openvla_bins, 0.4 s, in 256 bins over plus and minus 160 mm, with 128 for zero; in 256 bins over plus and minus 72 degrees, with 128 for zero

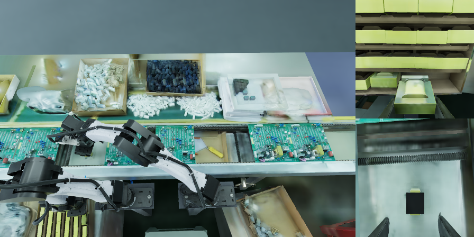R -429 136 942, -47 42 77, 2 -87 49, 56. L -430 389 918, -20 51 84, -17 -86 48, 43. Camera 872, 1 -48 -88

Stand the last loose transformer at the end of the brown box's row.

124 139 151 128 127 129 159 134 129 133 128 130 127 0
